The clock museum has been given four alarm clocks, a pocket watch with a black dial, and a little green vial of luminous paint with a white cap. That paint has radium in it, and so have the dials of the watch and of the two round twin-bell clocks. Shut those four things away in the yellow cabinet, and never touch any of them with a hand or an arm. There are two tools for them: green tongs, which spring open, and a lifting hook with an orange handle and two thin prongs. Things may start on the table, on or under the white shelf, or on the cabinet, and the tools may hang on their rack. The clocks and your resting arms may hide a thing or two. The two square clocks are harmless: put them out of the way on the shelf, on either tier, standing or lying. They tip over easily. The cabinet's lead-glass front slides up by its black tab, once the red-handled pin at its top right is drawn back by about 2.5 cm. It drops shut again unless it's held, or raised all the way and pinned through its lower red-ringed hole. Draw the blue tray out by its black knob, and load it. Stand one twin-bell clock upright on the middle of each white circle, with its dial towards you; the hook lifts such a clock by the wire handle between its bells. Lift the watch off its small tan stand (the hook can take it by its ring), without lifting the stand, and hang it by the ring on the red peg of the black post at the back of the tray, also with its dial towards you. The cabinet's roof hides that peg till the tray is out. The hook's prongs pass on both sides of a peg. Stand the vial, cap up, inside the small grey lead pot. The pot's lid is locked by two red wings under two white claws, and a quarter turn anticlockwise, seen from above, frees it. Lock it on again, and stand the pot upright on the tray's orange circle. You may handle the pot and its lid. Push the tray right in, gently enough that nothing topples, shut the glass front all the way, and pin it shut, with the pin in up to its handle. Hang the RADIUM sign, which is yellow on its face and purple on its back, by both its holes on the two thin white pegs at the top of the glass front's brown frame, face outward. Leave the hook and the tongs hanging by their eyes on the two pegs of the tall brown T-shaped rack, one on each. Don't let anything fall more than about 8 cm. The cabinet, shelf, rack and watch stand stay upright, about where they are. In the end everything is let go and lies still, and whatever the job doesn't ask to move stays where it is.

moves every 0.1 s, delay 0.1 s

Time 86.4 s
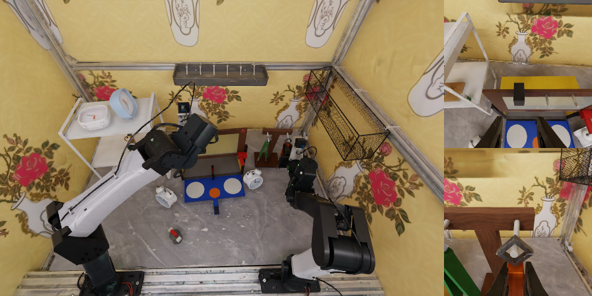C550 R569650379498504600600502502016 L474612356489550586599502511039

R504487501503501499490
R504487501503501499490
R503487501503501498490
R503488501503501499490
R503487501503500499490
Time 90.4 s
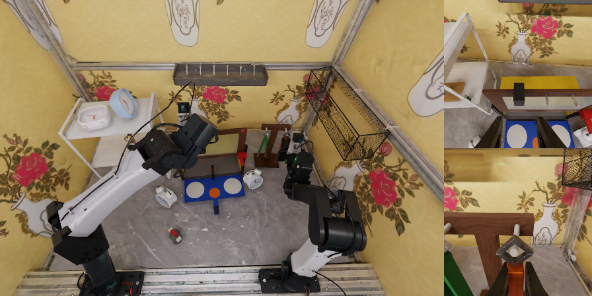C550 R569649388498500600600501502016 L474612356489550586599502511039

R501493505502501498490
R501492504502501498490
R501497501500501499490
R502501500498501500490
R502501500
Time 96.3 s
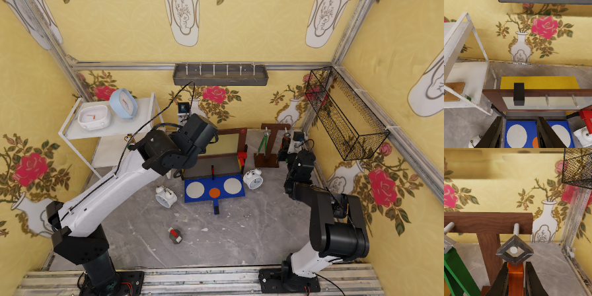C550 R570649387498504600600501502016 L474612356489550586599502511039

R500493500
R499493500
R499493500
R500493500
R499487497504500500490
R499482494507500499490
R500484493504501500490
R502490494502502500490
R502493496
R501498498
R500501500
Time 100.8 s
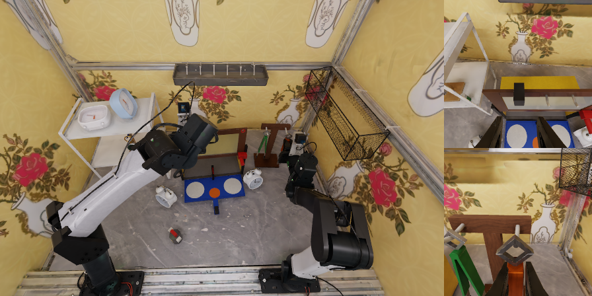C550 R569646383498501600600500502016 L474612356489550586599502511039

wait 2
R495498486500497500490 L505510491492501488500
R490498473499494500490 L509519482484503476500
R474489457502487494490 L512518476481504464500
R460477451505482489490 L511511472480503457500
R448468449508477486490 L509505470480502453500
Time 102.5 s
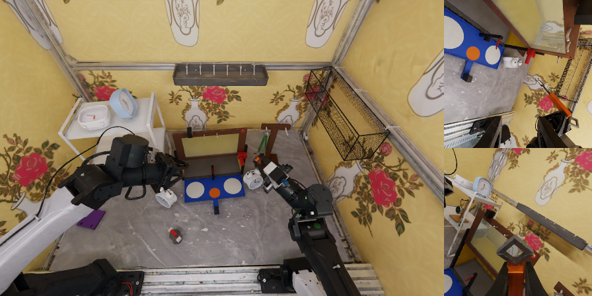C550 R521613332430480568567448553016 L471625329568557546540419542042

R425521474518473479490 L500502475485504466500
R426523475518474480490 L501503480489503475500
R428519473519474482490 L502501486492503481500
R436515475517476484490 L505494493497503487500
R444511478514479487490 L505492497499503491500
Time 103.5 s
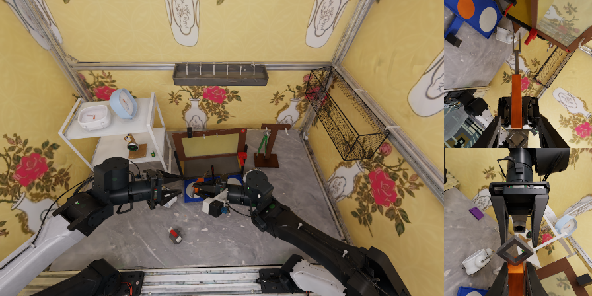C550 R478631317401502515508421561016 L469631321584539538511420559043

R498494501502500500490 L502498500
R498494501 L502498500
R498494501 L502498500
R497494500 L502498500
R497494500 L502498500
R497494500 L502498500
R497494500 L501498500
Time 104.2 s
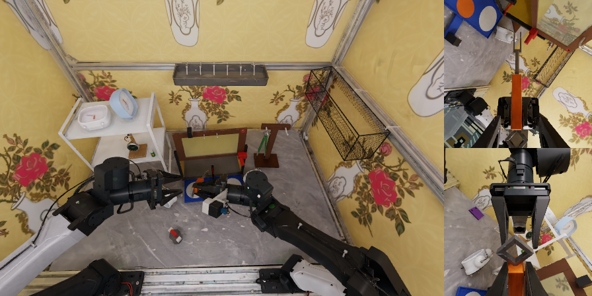C550 R478631317401502515508420560016 L469631321584539537510420559043

R497494500
R498494500
R498496501
hold
R499502500
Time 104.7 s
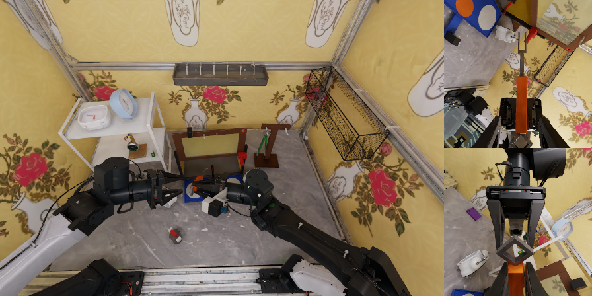C550 R477629317401501515508419558016 L469631321585538537510420559043

R499502500
R499502500
R499502500
R499502500
R499502500
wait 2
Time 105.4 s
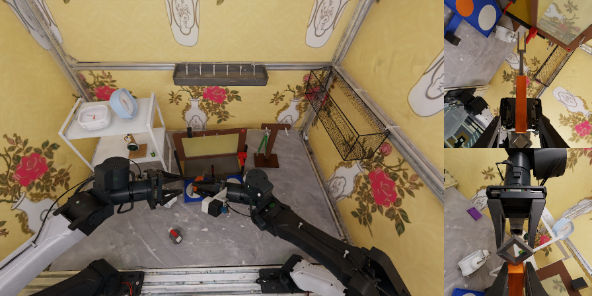C550 R477629317401501515508419558016 L469631321585538537510420559043

hold
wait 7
L509504510501498499500
L517508520502496498500
L523514522501496499500
L524518518
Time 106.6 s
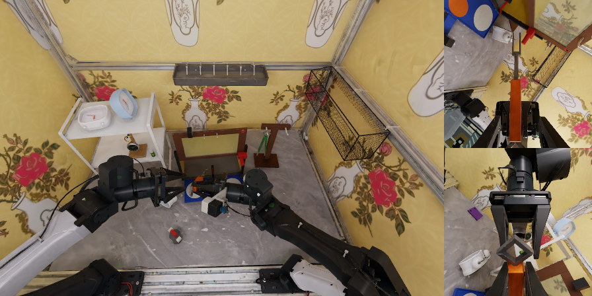C550 R477629317401502515507419559016 L472631324585537538509419558043

L522513514501498499500
L520508512
L516509509
L513509506499499501500
L508505504
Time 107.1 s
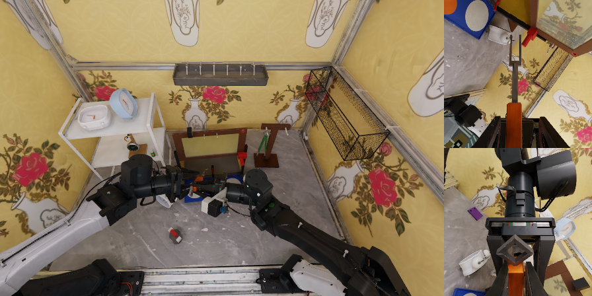C550 R477629317401502515507419559016 L481635328585537537509419558043

L504503503
L499500499
L496499496
L496500496
L497500496
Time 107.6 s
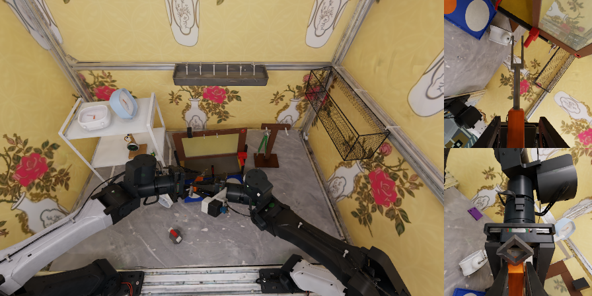C550 R477629317401502515507419559016 L482636329585537537509420559043

L497501497
L497503497
L497503497
L497503497
L497503497
L497503497
L498504497
L499506498
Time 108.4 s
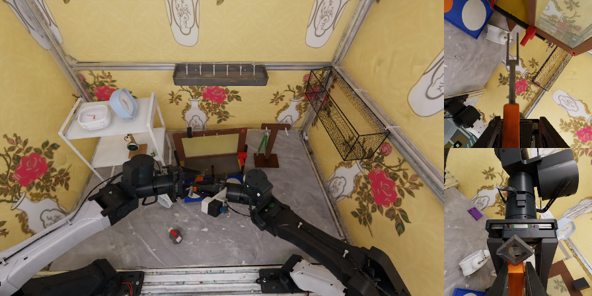C550 R477629317401502515507419559016 L482635329585536538508419558043

L499508499
L499508499
L499508499
L498512498498501501500
L498515497497501501500
L498514498497501501500
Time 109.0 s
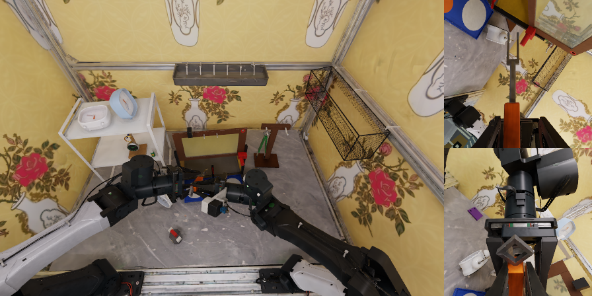C550 R477629317401502515507419559016 L482636328585536538509419558043

L499507499
L501499500
L502496500501500499500
L501496500
L501496501
L500496501
L501496501
L501496501
L501496501
L501496501
L501496501
L501496501
L501496501
L500497501
L500497501
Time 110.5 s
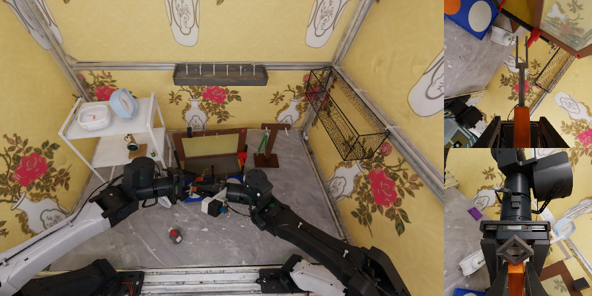C550 R477629317401502515507419559016 L481637328585537538509420559043

L500497501
L500498501
L500498501
L500498501
L500498501
L500498501
L500498501
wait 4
L500500500500500500460
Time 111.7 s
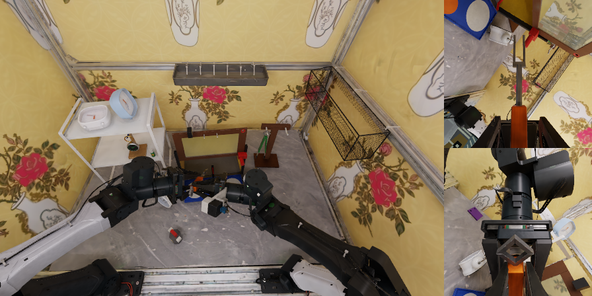C550 R477629317401502515507419559016 L482637328585537538509419559043

L500500500500500500460
L500500500500500500476
L500500500500500500485
L500500500500500500485
L500500500500501500485
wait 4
R500501500500500500525
R500501500500500500525
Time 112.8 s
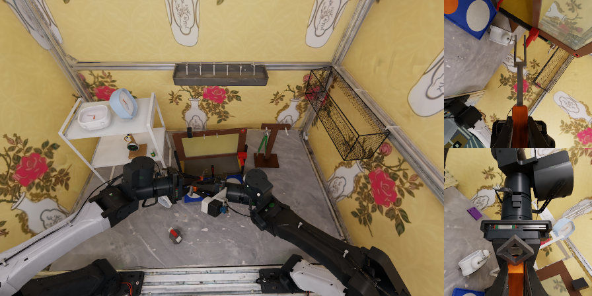C550 R477629317401502515508419558017 L481637328585537538509420559016

R500501500500500500521
R500506500 L501497500
R500509500497500498500 L501495501
R500509500497500498500 L501495501
R512512490496496497500 L501495501
R523515481494492496500 L501495501
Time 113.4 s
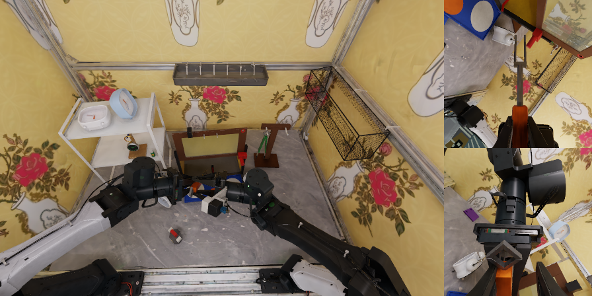C550 R477627317401499515509418556040 L481638328585538537510420560016

R536515482495495496500 L501495501
R543517488494498496500 L501496502
R535520495493501496500 L501496501
R525525499491501495500 L501496502
R512528499490500495500 L501496501
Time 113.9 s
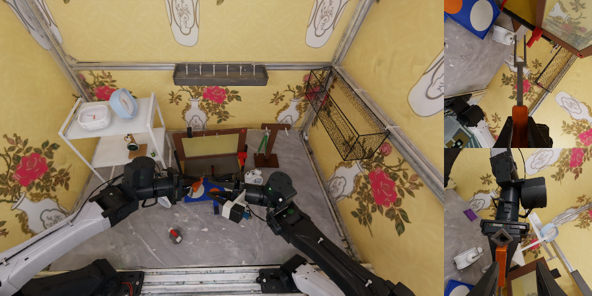C550 R490622313401496514511415551040 L481638327585538537510420560016

R506528500489500495500 L501496501
R502525503490500495500 L501496501
R500521507491502496500 L501496501
R500520507491502496500 L501496501
R501520506491502496500 L501496501
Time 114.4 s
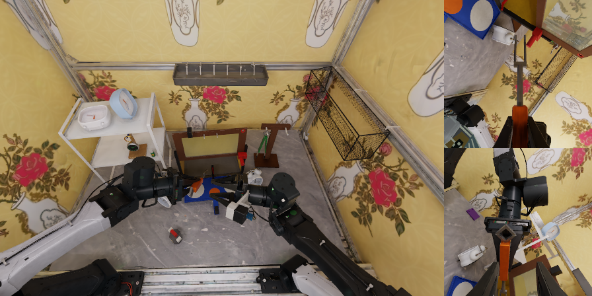C550 R491624313401497513510415552040 L481638327585538536510420560016

R501518505492502496500 L501496501
R501517505492502496500 L501496501
R501517505492502496500 L501497501
R501517505492502496500 L501497501
R501516505492502497500 L500498501
R501516505492502497500
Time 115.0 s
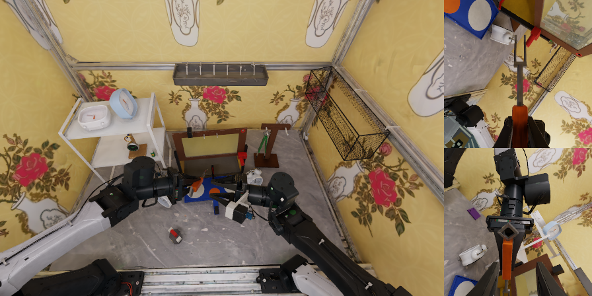C550 R491625313401497513509416553040 L482637328585537537510420559016

R501516504492502497500
R501516505492502497500
R501516505492502497500
R501516505492502497500
R501516504492502497500
R501516504492502497500
R501515504493501497500
R501515504493501497500
R501515503493501497500
R502514503493501497500
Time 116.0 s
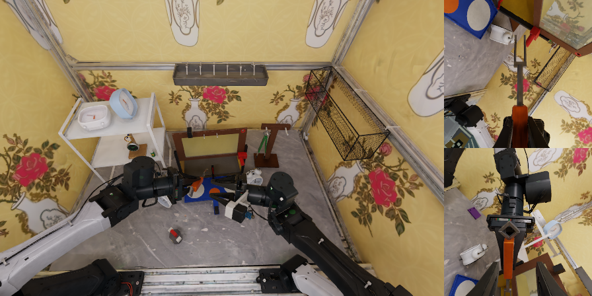C550 R491625313401498513509416554040 L482637328585537537509420559016

R502514503493501497500
R502513502494501497500
R502513502494501497500
R502512502494501498500
R502512502494501498500
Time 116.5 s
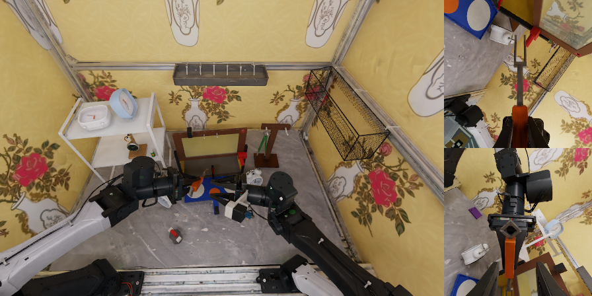C550 R491626314401499513509417554040 L482637328585537537509420559016

R502512502494501498500
R502511503494501498500
R502512502494501498500
R502512502495501498500
R502512502494501498500
R502512502494501498500
R502511502494501498500
R502512502494501498500
R513521510481513496500 L480514492502500515490
R523531518468524495500 L459528485504500529490
R536526519461533496500 L437523480510498539490
R543523519459537497500 L425513477515498543490
R547524517457538498500 L421506476518500545490
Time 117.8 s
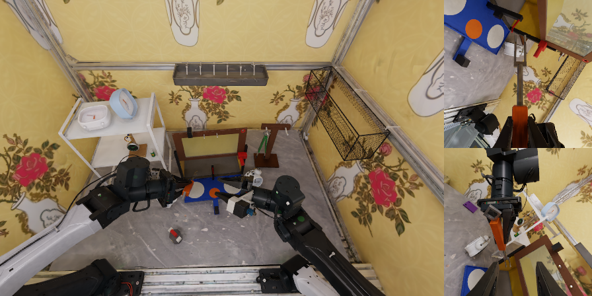C550 R497625316405502532520427565040 L471639326575551542526419553016

R548524516457539498500 L420507475518502547490
R547523513458538499500 L422511480515504550490
R547528511457537499500 L424512484511506552490
R546532509456537498500 L429513498505508554490
R545534508455537498500 L433514508499509555490
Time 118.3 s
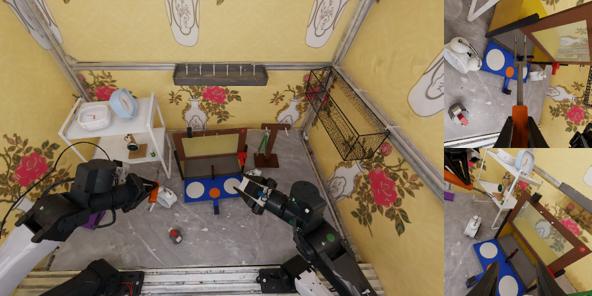C550 R513623319426519565552455573040 L445633321546567559564429531016

R547532507456538498500 L438511517496510555490
R549533506456538498500 L441508519494510554490
R549531502457538498500 L448506518493510549490
R549526499459537498500 L452499514494509543490
R544520500464534499500 L463501508494507533490
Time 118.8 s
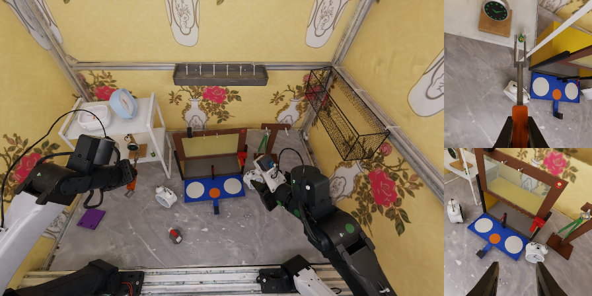C550 R528625324457551574581486557040 L426631333508581559594474522016

R540515502469531499500 L471505503493505525490
R531513501476524500500 L481509495493503517490
R523511500482518500500 L486509492493501512490
R515512495488511500500 L490505490496500508490
R510511493491506500500 L493501490498500506490
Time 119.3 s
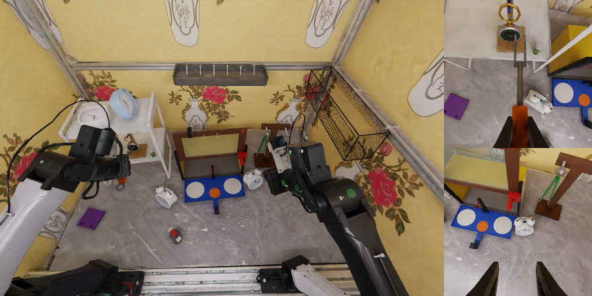C550 R538626329479571567595499531040 L420630337495581559598494516016

R506510491494503499500 L493501490498500505490
R504510492495502499500 L493501490498499504490
R503509493495501500500 L493502491498499504490
R503509494495501500500 L493503491497499504490
R503509494495501500500 L493503491497499504490
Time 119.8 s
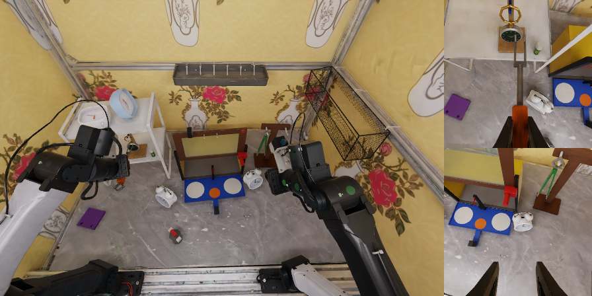C550 R539627328481574565596499529040 L420629337495581559599495516016

R503509494496501499500 L493503491497499504490
R503509494496501499500 L494503491497499504490
R503509494496501499500 L494503491497499504490
R502509494496501500500 L494503491497499504490
R503508494496501500500 L494503491497499504490
R502509494496501500500 L493503491497499504490
R502509494496501500500 L493503492497499504490
R502509494496501500500 L494503492497499504490
R502509494496501500500 L495503492498499504490
R502509494496501500500 L494502492498499504490
R502509495496501500500 L495503492498499503490
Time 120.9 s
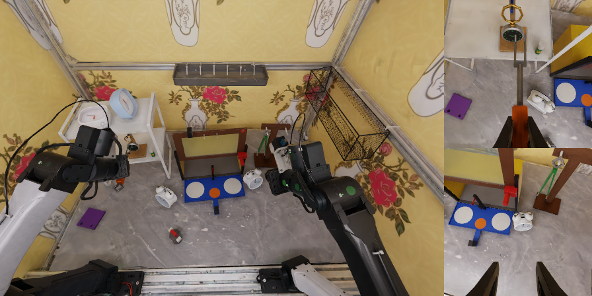C550 R539627328481574565596500529040 L420629336494581559599495516016

R502509495496501499500 L495503493497499503490
R502509496496500499500 L495504493497499503490
R501508497496500499500 L496504493497499503490
R501507497497500499500 L495504493497499503490
R501507498497500499500 L495504493497499503490
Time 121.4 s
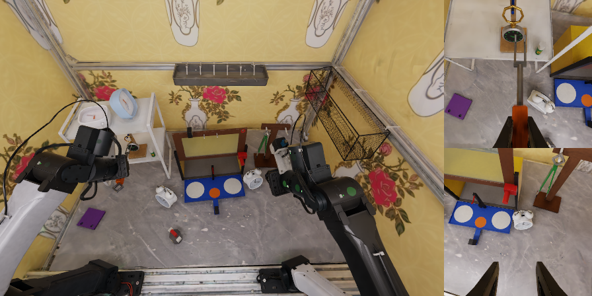C550 R540628327481574564596500528040 L419629336494580559599496517016

R501507498 L496504493497499503490
R501506498 L495504493497499503490
R501507498 L495504493497499503490
R501506498 L496504493497499503490
R501506498 L495504493497499503490
R501506498 L495504493497499503490
R501506498 L496504493497499503490
R501506498 L495504493497499503490
R501506499 L495504493497499503490
R501506499 L495504493497499503490
R501505499 L495504493497499503490
R501505499 L496504493497499503490
R501505499 L496503494497500503490
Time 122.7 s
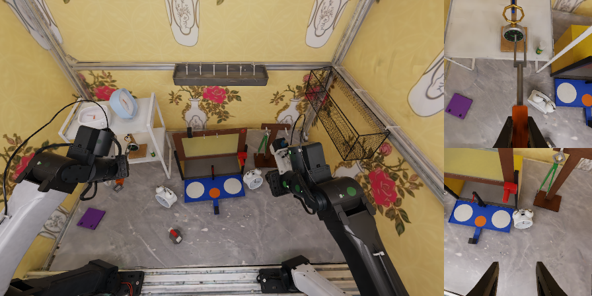C550 R540628327481575564596500528040 L419629336493581559599496517016

R501505499 L497502495
R501505499 L498502496
R501505500 L498501497
R501504500 L499501498
R501503500 L499501497
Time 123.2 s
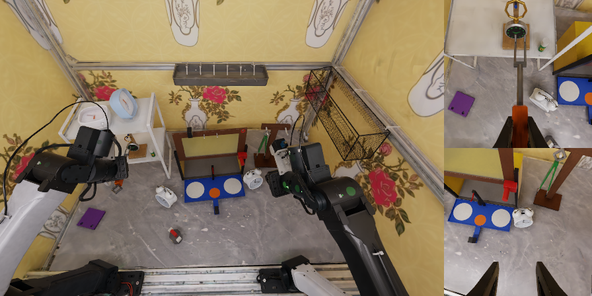C550 R540629327481576563596500528040 L419630335492581557599497517016

L499501498
L499501498
L499501498
L499501498
L495499511501499503490
L492497524503499504490
L495499529502500502490
L498503531501501499490
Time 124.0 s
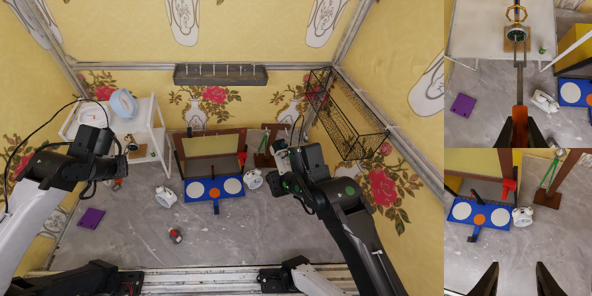C550 R540629327482576562596500528040 L418629337491581558599499517016

L500504525
L500503520
L501502514
L502501511
L502501503500501499490
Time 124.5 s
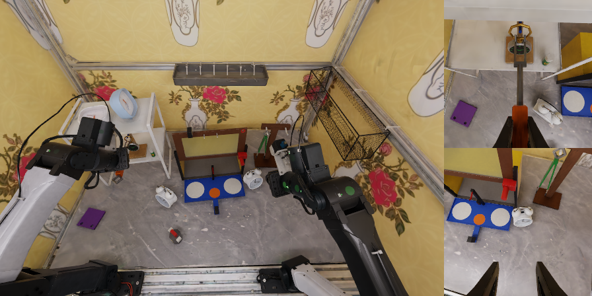C550 R540629327482576562596500528040 L416630344490581558599500517016

L501501497499501500490
L501501497
L500501497
hold
hold
